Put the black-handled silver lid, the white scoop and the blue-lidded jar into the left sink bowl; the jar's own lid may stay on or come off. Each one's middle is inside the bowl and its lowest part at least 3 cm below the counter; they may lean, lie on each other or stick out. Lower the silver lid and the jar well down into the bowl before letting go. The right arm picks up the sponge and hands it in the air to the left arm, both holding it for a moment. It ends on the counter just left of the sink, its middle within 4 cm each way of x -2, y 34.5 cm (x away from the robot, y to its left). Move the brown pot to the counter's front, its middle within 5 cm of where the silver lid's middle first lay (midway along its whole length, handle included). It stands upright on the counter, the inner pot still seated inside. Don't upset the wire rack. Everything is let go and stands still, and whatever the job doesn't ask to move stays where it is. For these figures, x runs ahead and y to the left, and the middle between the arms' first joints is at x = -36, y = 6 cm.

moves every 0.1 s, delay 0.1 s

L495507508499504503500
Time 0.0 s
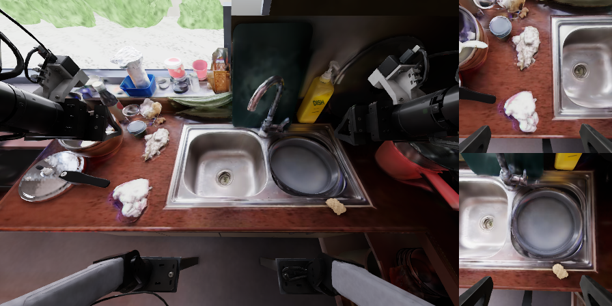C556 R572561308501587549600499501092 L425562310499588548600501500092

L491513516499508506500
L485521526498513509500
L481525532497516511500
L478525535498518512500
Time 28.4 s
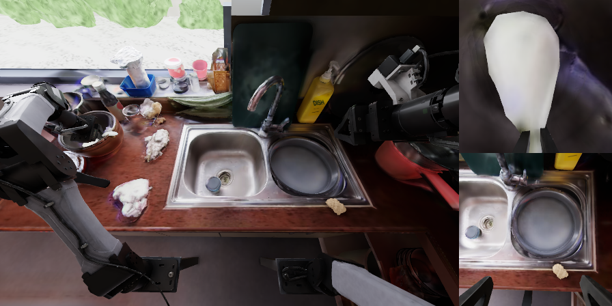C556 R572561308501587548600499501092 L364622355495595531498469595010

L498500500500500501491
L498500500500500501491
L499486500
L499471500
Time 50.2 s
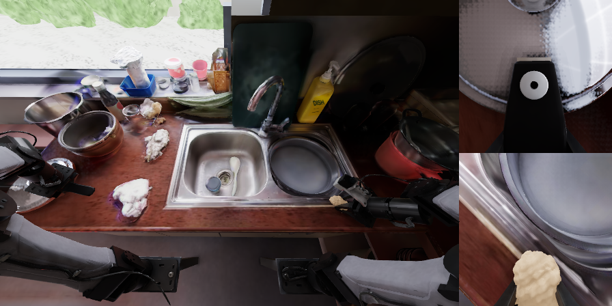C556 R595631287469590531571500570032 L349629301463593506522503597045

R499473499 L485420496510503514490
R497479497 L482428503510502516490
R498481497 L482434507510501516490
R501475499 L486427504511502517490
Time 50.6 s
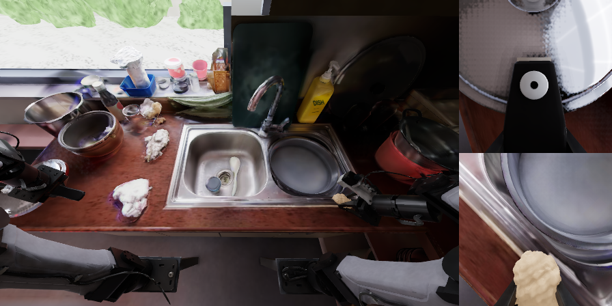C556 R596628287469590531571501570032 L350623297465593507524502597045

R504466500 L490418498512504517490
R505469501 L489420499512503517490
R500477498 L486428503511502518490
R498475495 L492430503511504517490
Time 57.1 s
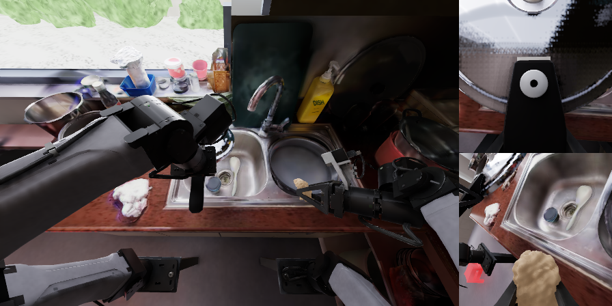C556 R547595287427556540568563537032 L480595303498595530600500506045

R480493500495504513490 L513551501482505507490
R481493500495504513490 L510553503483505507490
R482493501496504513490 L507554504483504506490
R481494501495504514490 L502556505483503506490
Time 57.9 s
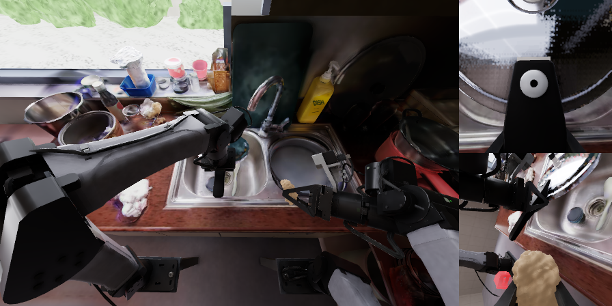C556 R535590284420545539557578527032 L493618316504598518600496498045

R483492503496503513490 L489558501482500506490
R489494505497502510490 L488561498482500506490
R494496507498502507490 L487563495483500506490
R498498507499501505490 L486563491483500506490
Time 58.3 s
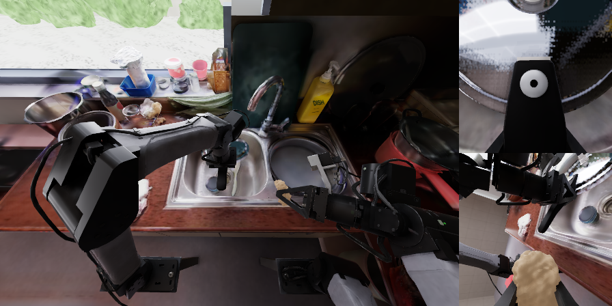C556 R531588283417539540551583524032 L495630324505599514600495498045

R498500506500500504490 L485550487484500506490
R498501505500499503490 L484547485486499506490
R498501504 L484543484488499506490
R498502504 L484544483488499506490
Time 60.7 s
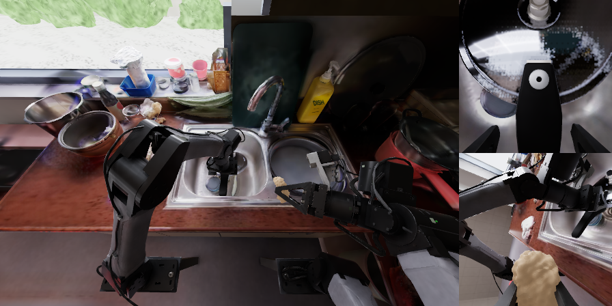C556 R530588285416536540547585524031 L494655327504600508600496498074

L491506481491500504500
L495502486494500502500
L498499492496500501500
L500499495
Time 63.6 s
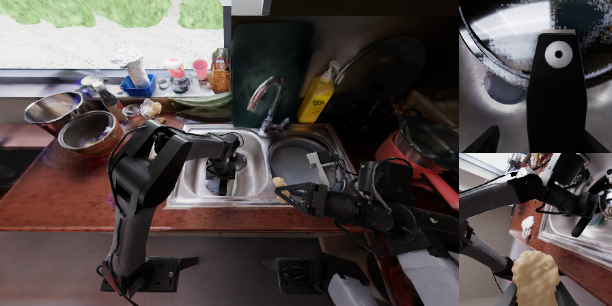C556 R530588285416536540547585523031 L491656321499600499600501498075

L500445503502501498500
L494441511502505491500
L489443518501510485500
L483456520500514480500
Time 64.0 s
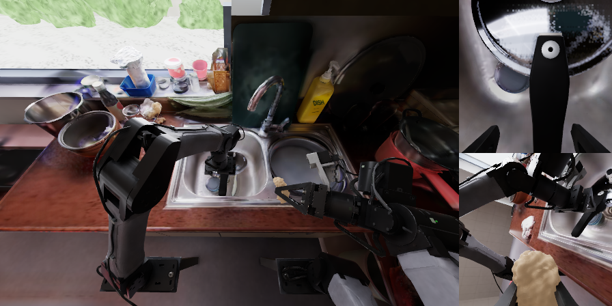C556 R530588285416536540547585523031 L489643325502600500600498497075

L483467518500517477500
L489473512502521474500
L496473509504523472500
L499470505509523472517
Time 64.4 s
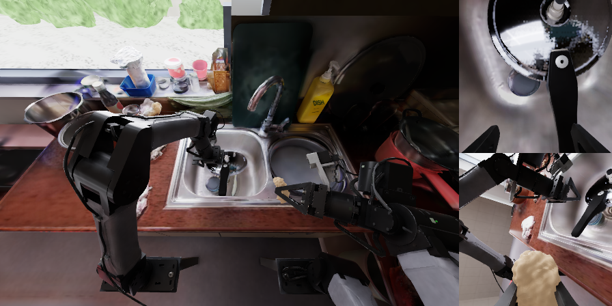C556 R530588285416536540547585523031 L481639331520598495597479487075

L500468502512523471517
L503465497516522472509
L505461496519521472500
R495499503499499502490 L507457491523520473500
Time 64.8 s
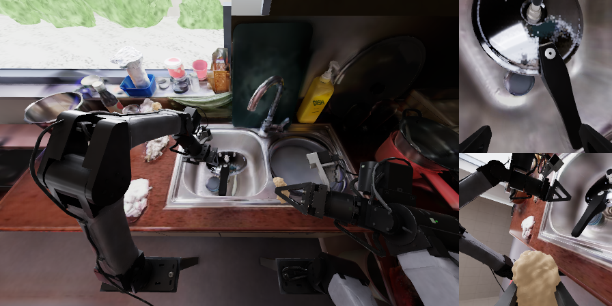C556 R530588285416536540547585523031 L477634329539592496587461471091

R490498505497498504490 L509454488526519474500
R483497510495496508490 L510451485528517476500
R479497514493495510490 L511449484530516476500
R476495517493495512490 L510448483532515477500
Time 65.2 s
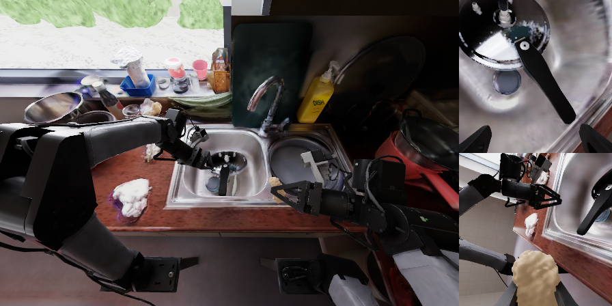C556 R527588285413534535543588521031 L476626322553585503576453456091

R475491519494496513490 L510448481532514478500
R474487520495496514490 L509448481533513479500
R473484520495495514490 L509448481533513480500
R472482520496495515490 L507450482533513480500
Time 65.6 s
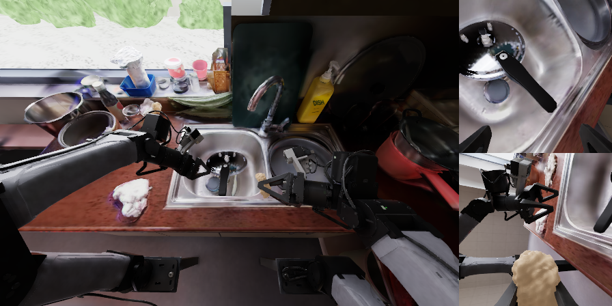C556 R519590289408528526532594512031 L476614314567573516565454439091

R472482519496495515490 L506451483533513480500
R473483518496495515490 L505453483533513480500
R474478518498494516490 L504454483534513481500
R473478517499494516490 L503454483534513481500
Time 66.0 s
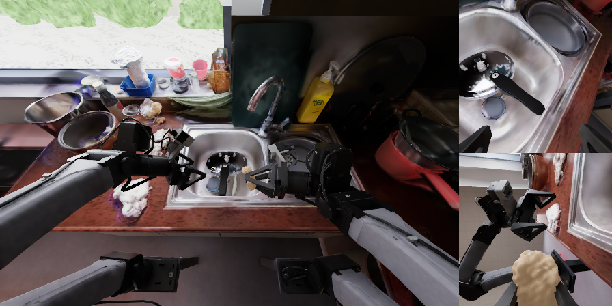C556 R509590295403518517518598500031 L475603307579555528553463424091

R471478515499494516490 L503454482535513481500
R468477512501495514490 L503455482534512482500
R469476509504497511490 L503458482532511485500
R472476508505499509490 L503461484530510487500
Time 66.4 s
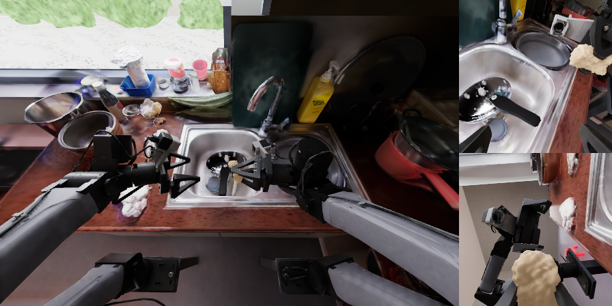C556 R499590298401508507508599492031 L474595302586537534545474414091

R482477510507502507490 L503469488524508490500
R485479513507504506490 L503474488520507491500
R486480514508505505490 L503476489518506492500
R484481513507505504490 L502476488517506493500
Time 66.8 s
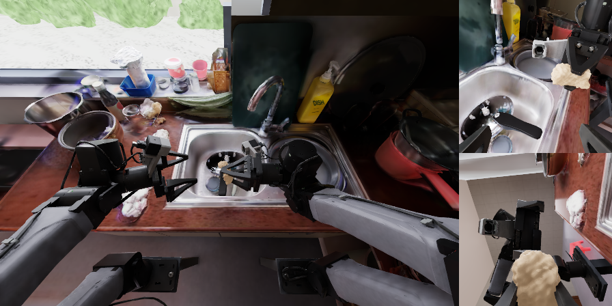C556 R494589297400505504505600492031 L474590301589526537541484410091

R486483513507505503490 L502477488516506494500
R488483513507505503490 L501479488515505494500
R489485514506505503490 L501482488514505495500
R488486513506505503490 L501483488514505495500
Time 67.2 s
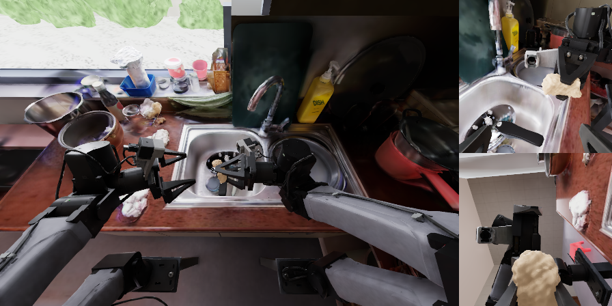C556 R491588298400505504505600493031 L473587299590520538540489409091

R488486512506505503490 L502482488514505495500
R491485512506505504490 L502485489512505496500
R494484512506505504490 L502486490511505497500
R496484512506505504490 L501488491510505498500
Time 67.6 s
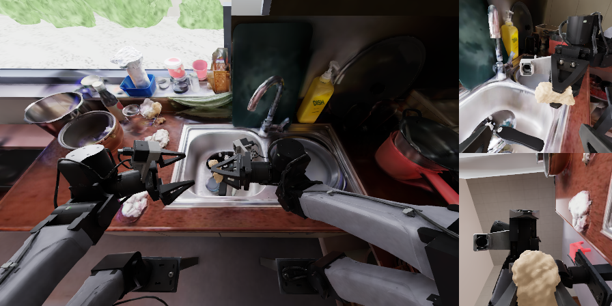C556 R489589298400505505505600492031 L473585298591515538540492408091

R496483511507505504490 L501490491509504499500
R496483510507505504490 L501491491509504499500
R496483510506504504490 L502491491509504499500
R497486508506504503490 L502492493508504499500
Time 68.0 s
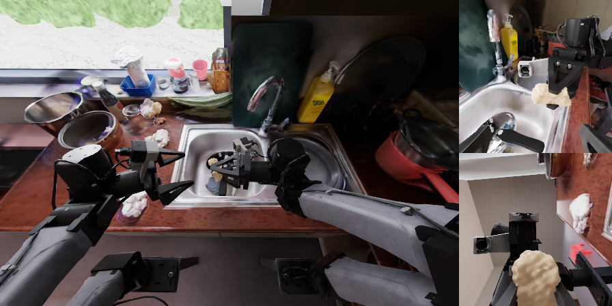C556 R488587300400504507504600494031 L473583297592513537538495408091

R499490506504503502490 L501495496505503499500
R499496503 L500497498503501500500
R500498501
hold
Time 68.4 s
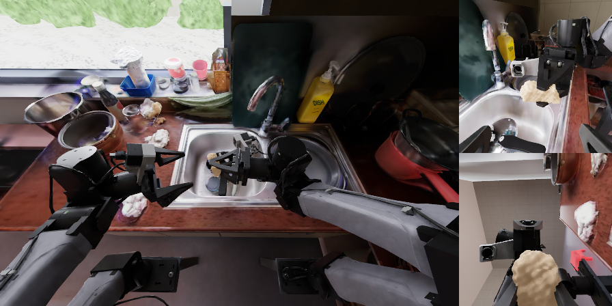C556 R488585301400502509502600498031 L474582296593511535536499407091

hold
L500502501
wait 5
L513504503
L525507505
L523506506
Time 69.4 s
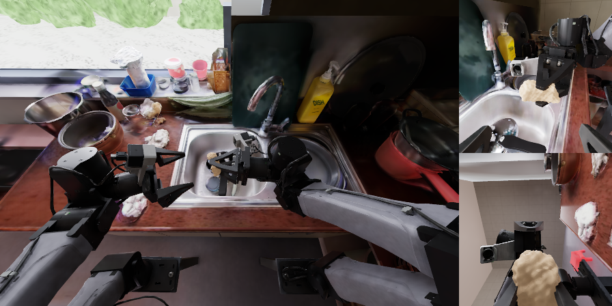C556 R488584301400502510502600498031 L475583296593511535535499406091

L520501512500497499500
L517498516501495499500
L519498515501496499500
L517497513502496499500
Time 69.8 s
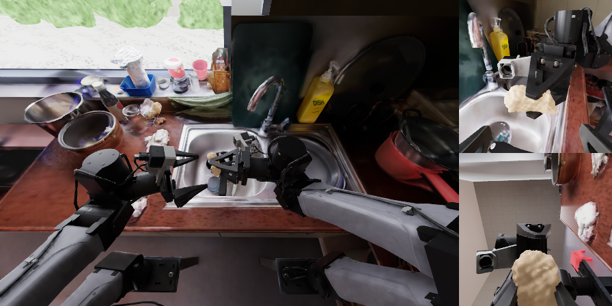C556 R488584301400502510502600498031 L484586297594512532533498406091

L513496513502496499500
L511496511502496499500
L509496510502497499500
L509495509502497499500
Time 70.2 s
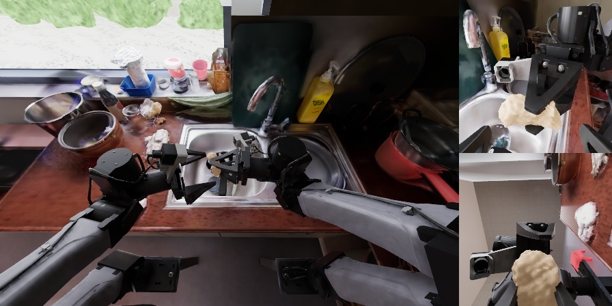C556 R488584301400502510502600498031 L488586299593513534535498406091

L509495509502498499500
L510494508502498499500
L508493508502498499500
L506491507503498498500
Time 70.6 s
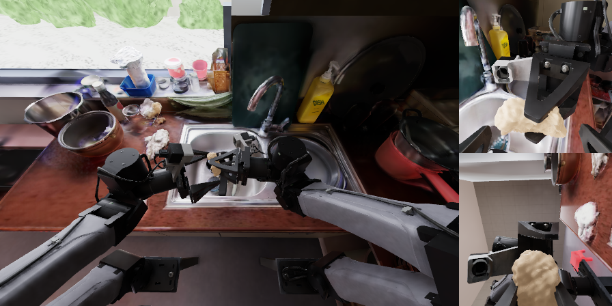C556 R488584301400502510502600498031 L490588300593514534535497406091

L504490507503498498500
L503490506503499498500
L503491505
L503491504
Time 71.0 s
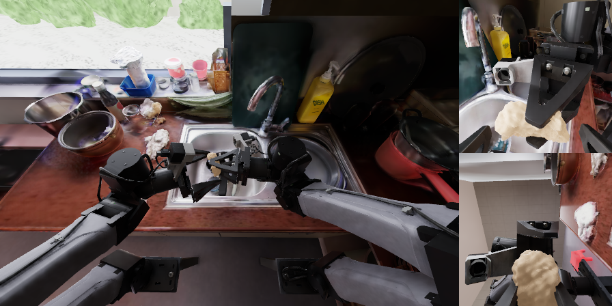C556 R488585301400502510502600497031 L490588300593513535536498407091

L503491504
L502492503502499499460
L501493503502499499460
L501494502501500500460
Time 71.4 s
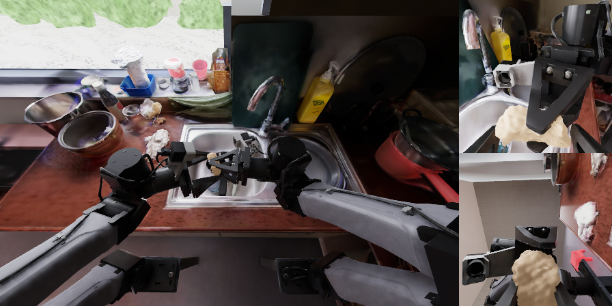C556 R488585301400502510502600497031 L491587301593512536536498407055

L500495502501500500460
L501495501501500500460
R500502499 L500498501500500500460
R499503499 L500499500500500500460
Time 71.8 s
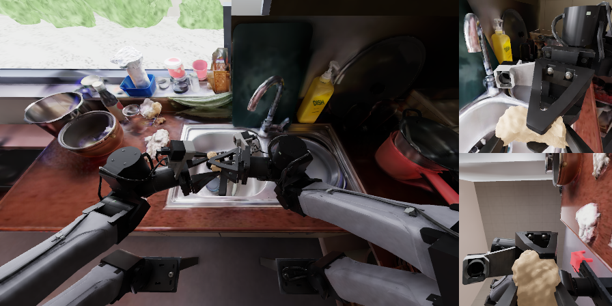C556 R488584302401502510501600498031 L491586301593511536536499407054

R499503499
R500503499
R500503499
R500503499
R499503499
R500503499
R500503499
R500503499
R500503499
R500503499
R500503499
R500503499
R500503499
R500503499
R500503499
R500503499
R500503499
R500503499
R500502499
R500502499
R500502499
R500502499
R500502499
R500502499
hold
R499502499499499500540
R499502499499499500540
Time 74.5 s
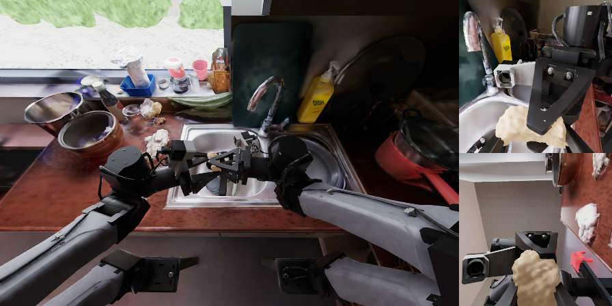C556 R488584302401502510501600498037 L491586301593512536536498407054

R500501500500499500532
R501493503
R501491504 L500503500
R501492504 L500503500
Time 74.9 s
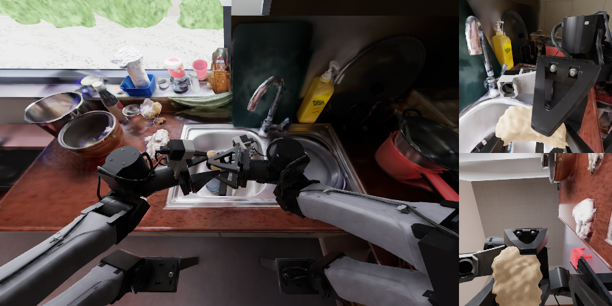C556 R487586300400503508503600496069 L491585301593511536536499407054

R501492504 L500503500
R507492504 L487501495
R512492502 L474500490
R519492501 L461503488495500504490
R524495501 L456508487492501507490
R523499497 L462518485486504509490
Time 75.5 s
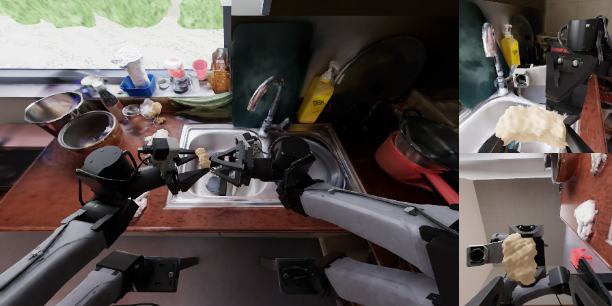C556 R492584302400501509501600499070 L480581302590511543542503410054

R525502492499500499500 L469528487479506511490
R528503491500500498500 L474535488473506513490
R531503489501501496500 L477538490470504514490
R530505487502502495500 L478542489468502514490
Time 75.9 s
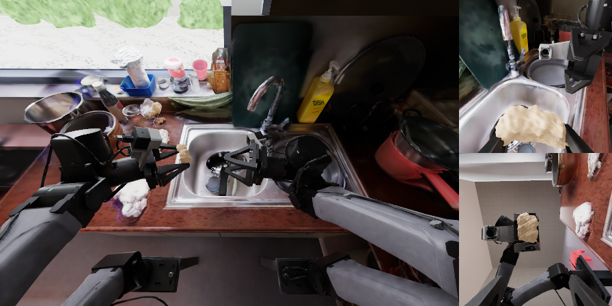C556 R499583301401502511502600500070 L470583306587527542543500410054

R526508485502502493500 L478540487469499515490
R521512484502503491500 L476536489471497515490
R518515485501503490500 L474534490471495516490
R516516486501504490500 L473533492471494516490
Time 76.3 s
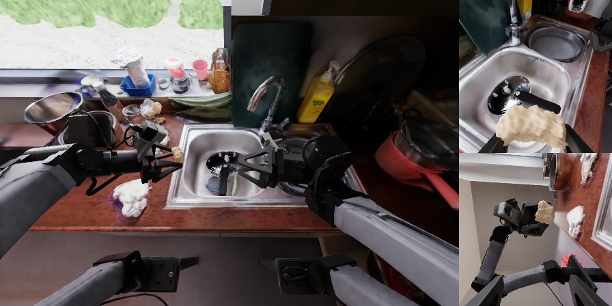C556 R507582298401506515507600506070 L462591309578551536548489413054

R517514488502504490500 L473532492472493516490
R517511489503505490500 L472532493472492516490
R519508490504505490500 L471532493472491516490
R519506491505505490500 L471532493472489516490
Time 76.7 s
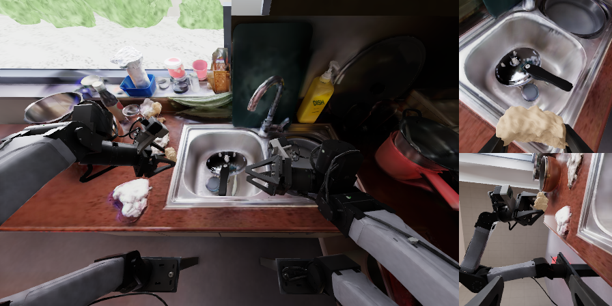C556 R512585294403514519516598510070 L454598313564570532557485419054

R520507491505506490500 L472532493472488517490
R520508490504506489500 L472532492473486517490
R520508490504506489500 L473531493473486517490
R519507490505506489500 L474531492474485517490
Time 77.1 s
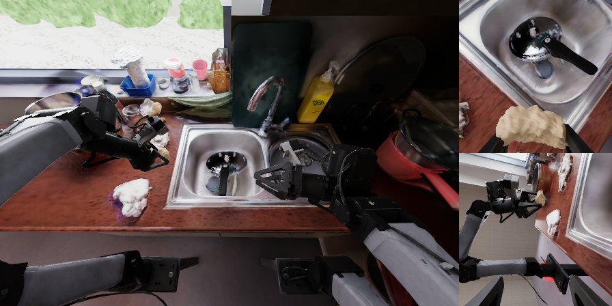C556 R518586291405521525525596515070 L444605318545586526569486429054

R519508489505506489500 L476530492475485518490
R518507488505505489500 L476529491475485518490
R518506488505505489500 L475531491476484519490
R518506488505505489500 L473533491477484520490
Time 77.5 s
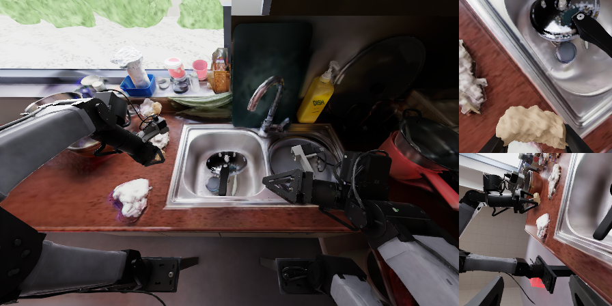C556 R523587289409527532534592519070 L436611323524595519580492441054

R517506487504505490500 L476540488478485517490
R515506487504504490500 L480541486481488514490
R512504489502503492500 L485536485485490511490
R507503491501501494500 L491532486488494507490
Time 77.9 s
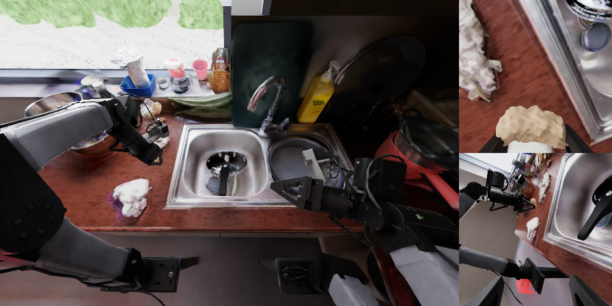C556 R529588286414533539544587523070 L429621325504600508588500453054

R503502494500501496500 L496530484490496504490
R501502495 L499533481489497501490
R501501497 L501533478488498500490
R501501497 L502530478488498500490
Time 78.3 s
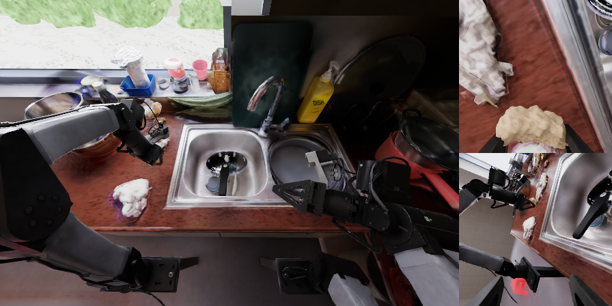C556 R530588285415534540546585525070 L427626327500600509590504456054

R501502497 L502528477489498500490
R501501498 L503525477489498500490
L503525476489499499490
L503526476488499499490
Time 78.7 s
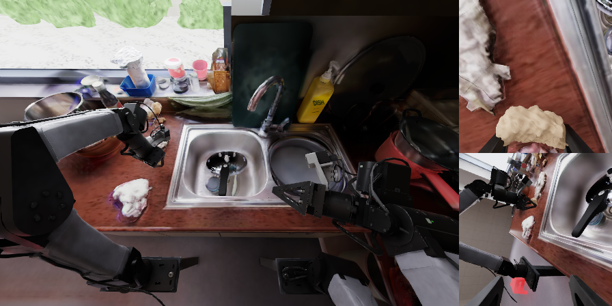C556 R530589285415536540547585523070 L427628327499600509590505456054

L503526475488499499490
L503524475488499499490
L503521474488499499490
L503519475488499499490
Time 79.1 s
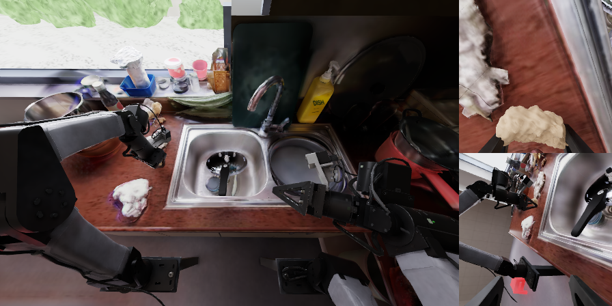C556 R530588285416536540547585522070 L427630328499600510590505456054

L503519474488499499490
L504519473487499498490
L504519473487499498490
L503515476489499499522
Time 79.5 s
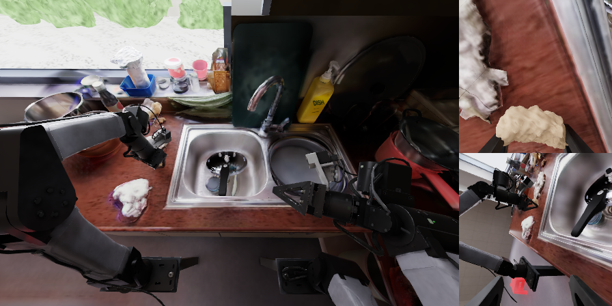C556 R530588285416536540547585522070 L427633326499600507590504456054

L502508481491499499522
L502503487494500499519
L501501491496500500500
L501501495
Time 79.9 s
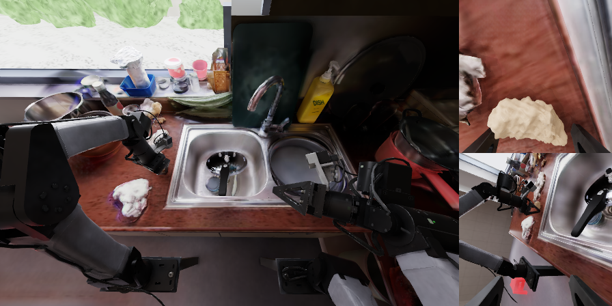C556 R530588285416536540547585522070 L427635323500600501590500457074

L500500498
hold
hold
hold
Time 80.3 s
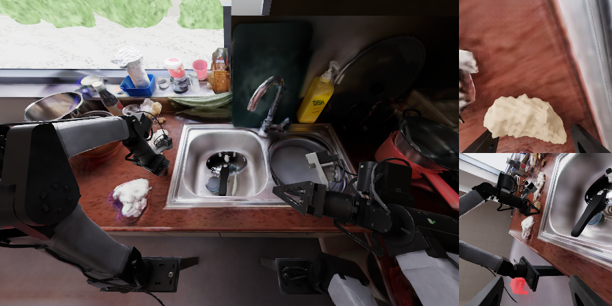C556 R530588285416536540547585523070 L427635321500600499590500457075

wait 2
L500485501
L500470501
L493447503502502500500
L486427508505504501500
L467423509510510504500
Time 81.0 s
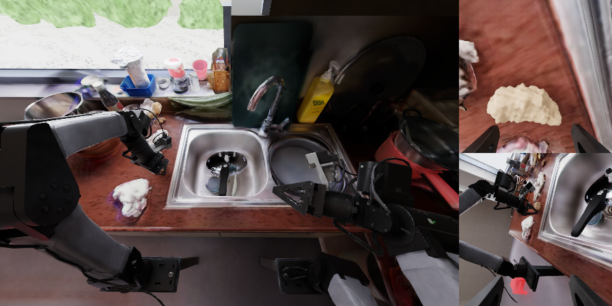C556 R530588285416536540547585523070 L427627322500600497590499456075

L449429504511515506500
L438440499510519508500
L437446501509522509500
L446452504509522509500
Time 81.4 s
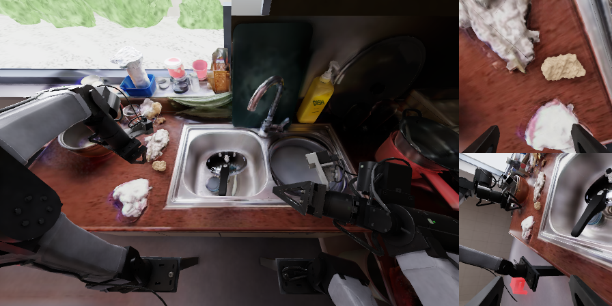C556 R530588285416536540547585523070 L413611324496600505586506449075

L453456506509522509500
L458461505508520509500
L458464505508519509500
L456465507508518510500
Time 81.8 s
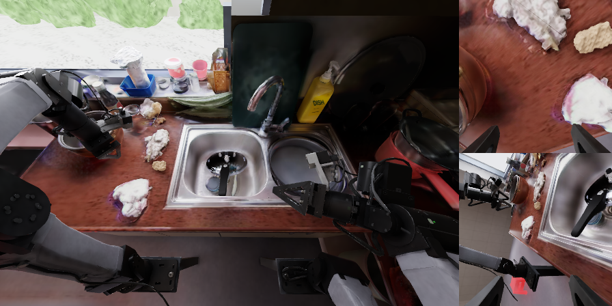C556 R530588285416536540547585523070 L397600325490599514574517435075

L455467507508518510500
L454477511507518510500
L453486513506517509500
L455493515506516508500
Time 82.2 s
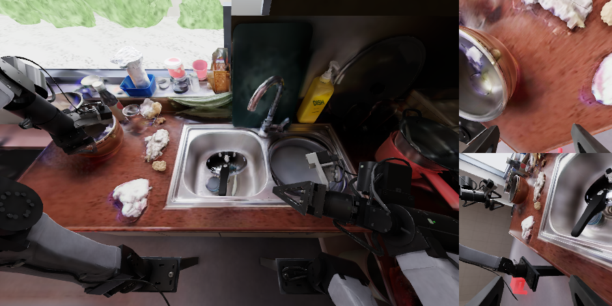C556 R530588285416536540547585523070 L385593325484597520565525428075

L467492515507513507500
L478497517508510505500
L485501520508508504500
L486506521508505503500
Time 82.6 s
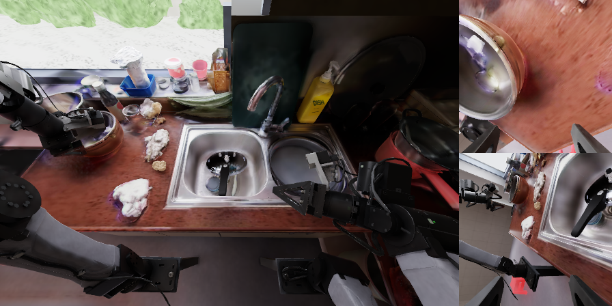C556 R530588285416536540547585523070 L377595326482596520556527422075

L487510518507504502500
L488511516506503502500
L489508514506503502500
L489506514507503502500
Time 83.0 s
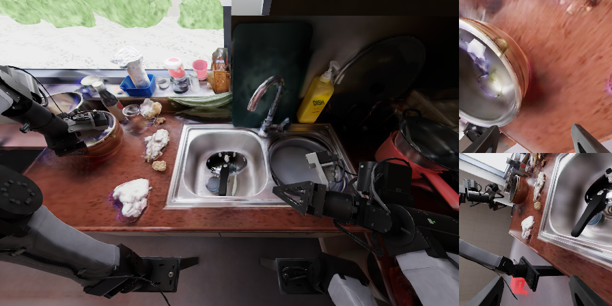C556 R530588285416536540547585523070 L376599328482596521555527421075

L489505514507502502500
L489505513506502502500
L489505513506502501500
L490503512506502501500
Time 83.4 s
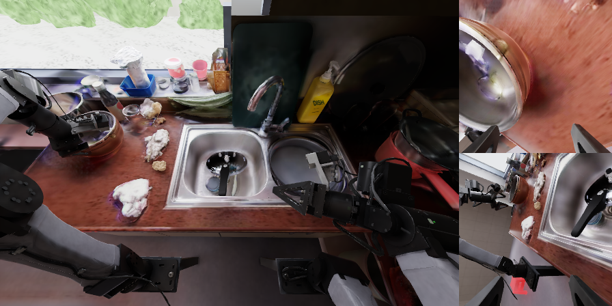C556 R530588285416536540547585523070 L375602329482596522555528421075

L491501511506502501500
L491499510506502501500
L492498509506502501500
L492498509505502501500
